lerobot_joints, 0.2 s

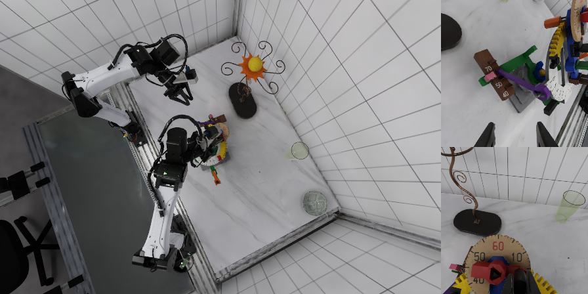R joints 54 95 94 -38 41 26, 353 -10 302, 87 8 -48, 11 -99 4, 12. L joints 7 83 77 -62 50 25, 323 211 241, 32 -73 -60, -59 -65 48, 39. Camera 297 -149 976, 8 16 -98, 89 -45 0
{"right_j1.pos": 54.3, "right_j2.pos": 94.7, "right_j3.pos": 94.3, "right_j4.pos": -37.6, "right_j5.pos": 41.4, "right_j6.pos": 26.0, "right_grip.pos": 12, "left_j1.pos": 6.6, "left_j2.pos": 83.4, "left_j3.pos": 77.4, "left_j4.pos": -62.2, "left_j5.pos": 50.0, "left_j6.pos": 25.4, "left_grip.pos": 39}

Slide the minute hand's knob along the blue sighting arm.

{"right_j1.pos": 53.1, "right_j2.pos": 96.3, "right_j3.pos": 98.3, "right_j4.pos": -39.0, "right_j5.pos": 41.7, "right_j6.pos": 25.3, "right_grip.pos": 0, "left_j1.pos": 6.6, "left_j2.pos": 83.4, "left_j3.pos": 77.4, "left_j4.pos": -62.2, "left_j5.pos": 50.0, "left_j6.pos": 25.4, "left_grip.pos": 39}
